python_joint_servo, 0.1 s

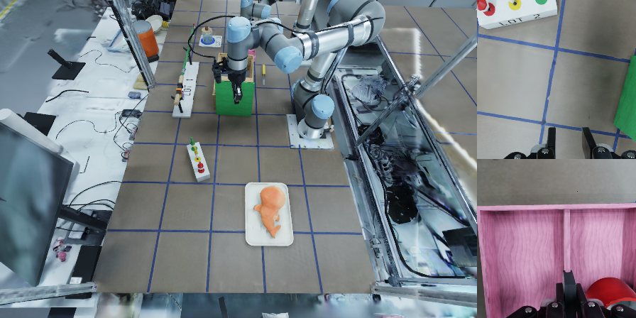R joints 74 -91 136 -136 -89 -195, 398 -344 63, 0 0 -100, 1 100 0, 11. L joints -63 -82 -98 -90 90 17, 450 449 337, 1 0 -100, 18 -98 0, 28. Camera 455 1131 1014, -2 -48 -87, -100 -1 3
right.servo_j([1.297, -1.592, 2.367, -2.378, -1.559, -3.404])
right.gripper.move(0.011)
left.servo_j([-1.108, -1.431, -1.708, -1.564, 1.565, 0.291])
left.gripper.move(0.028)

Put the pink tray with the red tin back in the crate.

right.servo_j([1.296, -1.742, 2.255, -2.117, -1.559, -3.406])
right.gripper.move(0.000)
